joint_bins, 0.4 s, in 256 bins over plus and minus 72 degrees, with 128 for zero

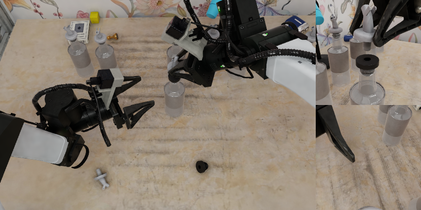R joints 24 108 91 -30 -36 -36, 408 -6 193, 25 77 -59, 96 -28 5, 31. L joints -15 109 35 73 47 -1, 371 71 147, 45 -89 0, -89 -45 0, 74. Camera -8 0 705, 52 5 -85, 3 -100 -4

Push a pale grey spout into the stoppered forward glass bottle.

128 129 128 128 128 128 33 128 128 128 128 128 128 208
